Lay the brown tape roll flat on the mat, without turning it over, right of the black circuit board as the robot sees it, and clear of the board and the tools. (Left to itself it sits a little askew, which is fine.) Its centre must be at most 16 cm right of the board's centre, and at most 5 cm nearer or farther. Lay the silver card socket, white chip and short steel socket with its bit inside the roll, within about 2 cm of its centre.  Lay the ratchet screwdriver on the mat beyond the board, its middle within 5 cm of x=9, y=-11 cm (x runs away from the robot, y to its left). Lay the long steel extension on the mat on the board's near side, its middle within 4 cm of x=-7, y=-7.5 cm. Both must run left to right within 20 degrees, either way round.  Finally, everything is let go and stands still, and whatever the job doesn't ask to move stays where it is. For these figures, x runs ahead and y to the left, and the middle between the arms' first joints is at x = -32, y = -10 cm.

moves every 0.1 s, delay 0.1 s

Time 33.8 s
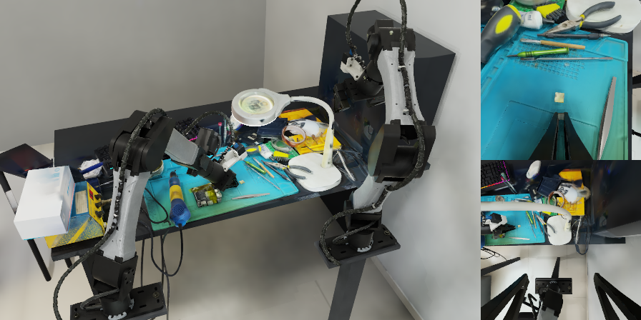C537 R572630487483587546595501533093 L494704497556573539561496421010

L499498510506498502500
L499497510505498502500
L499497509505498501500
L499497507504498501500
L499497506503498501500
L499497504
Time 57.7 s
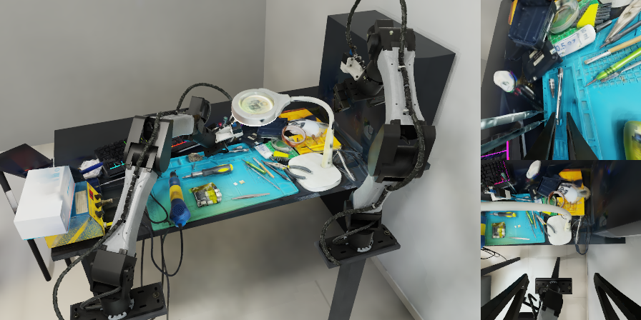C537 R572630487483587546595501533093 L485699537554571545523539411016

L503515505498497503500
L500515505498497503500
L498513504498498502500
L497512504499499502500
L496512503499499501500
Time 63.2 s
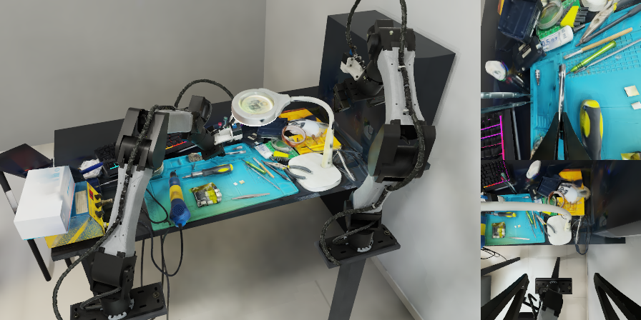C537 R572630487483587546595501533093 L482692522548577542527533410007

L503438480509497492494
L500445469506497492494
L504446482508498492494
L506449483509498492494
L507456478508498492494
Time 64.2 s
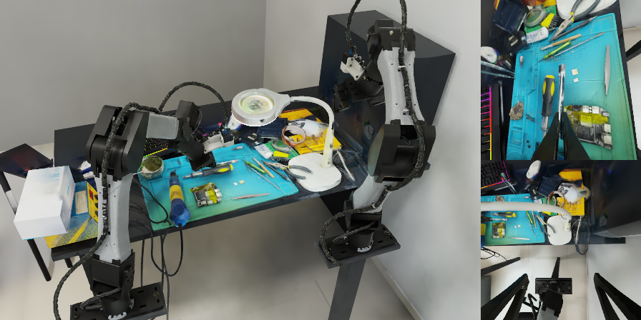C537 R572630487483587546595501533093 L476687495546579540535525410007

L509471482508498492494
L510471486509498491494
L510473485510498491494
L508480476509498491494
L510476486509499492494
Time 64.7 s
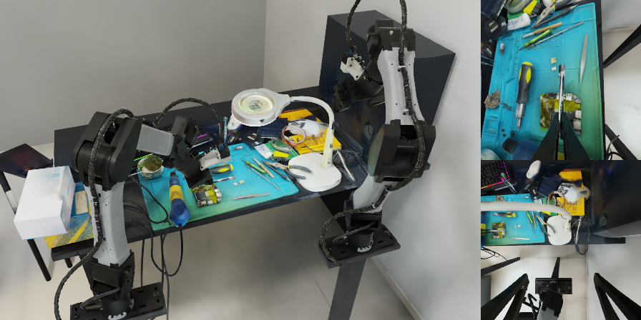C537 R572630487483587546595501533093 L475691482546580537538520410007

L511481494510499492494
L511488498510500492494
L509495494509501493494
L509495498507501494494
L510490506507501494494
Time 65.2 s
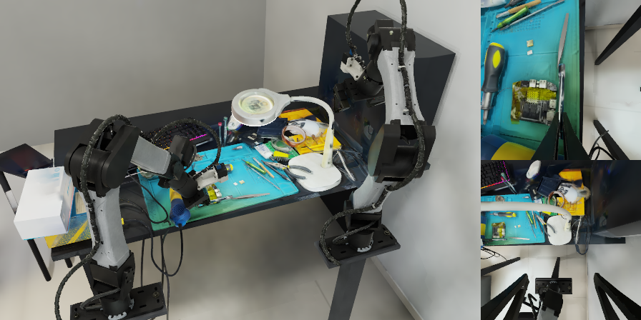C537 R572630487483587546595501533093 L473700470545582534538516409007

L511488511507501494494
L510491510505501494494
L509495507504501495494
L509494506503501495494
L510492507504502495494
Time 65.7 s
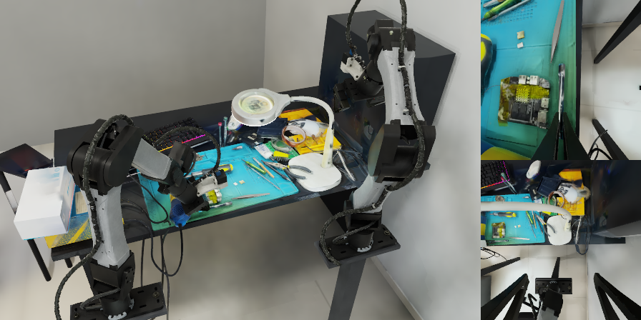C537 R572630487483587546595501533093 L473703469546582534538516409007

L509495505502502495494
L508497503501502496494
L506499501500501497494
L505499500
L504498499
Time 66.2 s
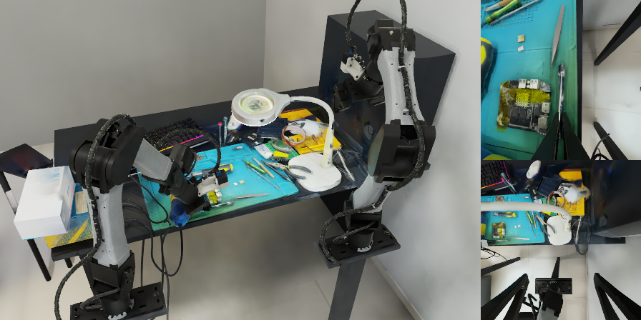C537 R572630487483587546595501533093 L474704470548581534538516409007

L503498499
L503498498
L503498498
L503498499
L503498498
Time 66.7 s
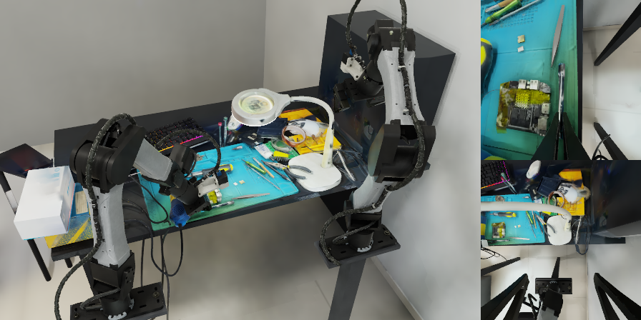C537 R572630487483587546595501533093 L474704470548581534538516409007

L503498499
L503498499
L502498499
L502498499
L501498500
L501498500
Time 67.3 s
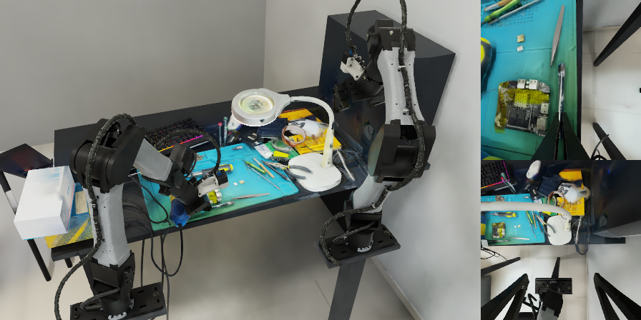C537 R572630487483587546595501533093 L474704470548581534539515409007

L501498501
L501497501
L501497501
L500498502
L500498502
L500497502
L501498501
L501498501
L501498502
L500498502
L500498502
L501498502
L501498502
L501498502501500499514
L500498502501500499512
L501498502501500499509
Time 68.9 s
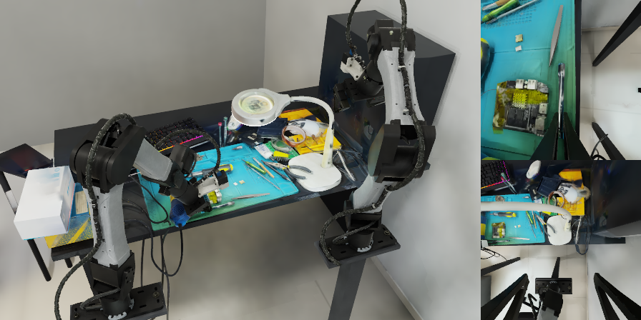C537 R572630487483587546595501533093 L475704470549581533538514409018

L501498501
L501498501
L501498501
L501498501
L501498501
L501498501
L501498501
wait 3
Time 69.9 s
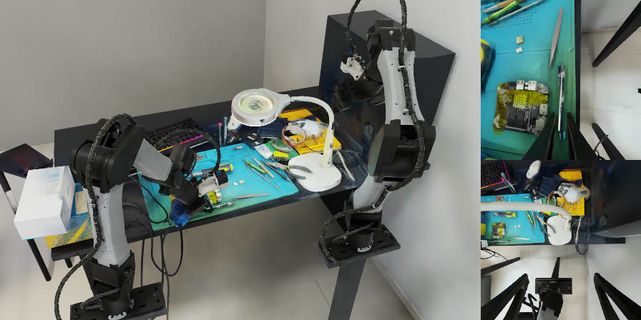C537 R572630487483587546595501533093 L475704470549580533538514409018

L503488496498500500500
L505476492496500500500
L505472506497499499500
L507472524499498498500
L505481533499497498500
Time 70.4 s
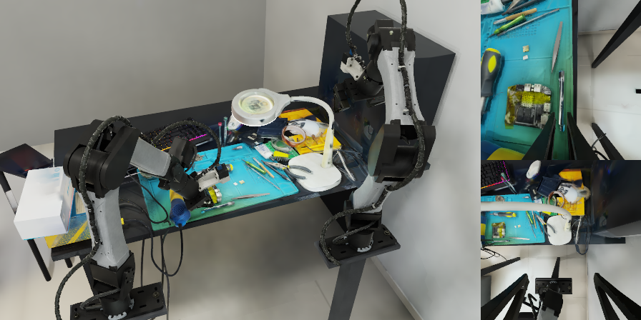C537 R572630487483587546595501533093 L476696471551579534538515409018

L502490536498497498500
L498499537496496499500
L498500539497495499500
L499500531498496499500
L499499532500496499500
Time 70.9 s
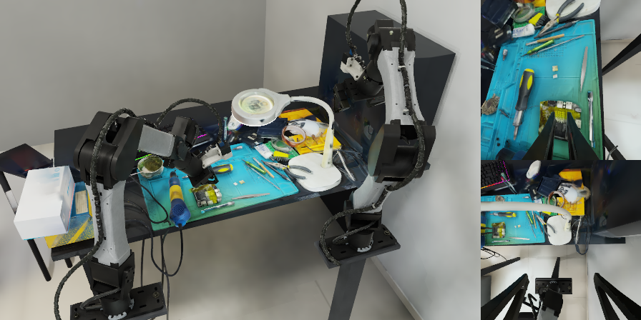C537 R572630487483587546595501533093 L478689487552576539541518411018

L498499536501495500500
L498499544503493500500
L497501536502493500500
L497502537503492501500
L498502543504490502500
